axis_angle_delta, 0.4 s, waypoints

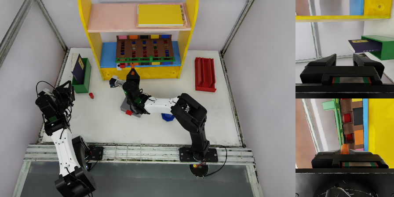R 384 52 220, 100 4 -6, -7 12 -99, 18. L 271 349 250, 98 -8 -16, -16 2 -99, 35. Camera -198 -24 969, 49 -1 -87, 1 -100 1

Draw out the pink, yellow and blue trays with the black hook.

right position: 0.5 0.4 -0.3; rotation: 0.82 -0.58 -0.05 2.0; gripper: 0.0
left position: 0.0 0.0 0.0; rotation: 0.60 -0.32 -0.74 0.1; gripper: 3.6
